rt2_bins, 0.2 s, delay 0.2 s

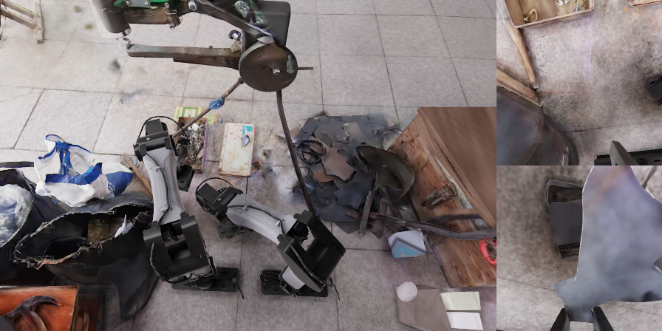R 149 50 57, 5 -8 -100, 39 -92 9, 21. L 248 232 164, 7 0 -100, -18 -98 -2, 59. Camera -96 10 965, 46 1 -89, 5 -100 1

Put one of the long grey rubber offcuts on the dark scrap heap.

0 128 128 127 128 128 128 255 128 128 128 128 128 128 92
